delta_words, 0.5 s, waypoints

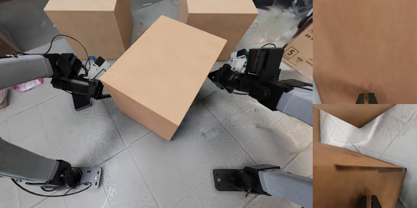R 221 425 318, -39 64 66, 76 63 -17, 7. L -156 428 238, 91 40 -5, 30 -76 -58, 7. Camera 554, 0 91 41, 100 0 0

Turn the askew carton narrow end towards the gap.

R left 83 up 24 away 45 tipaway 9 ccw 20 tipleft 1 open 1 L left 5 up 5 near 57 tipaway 10 cw 1 tipleft 1 close 1
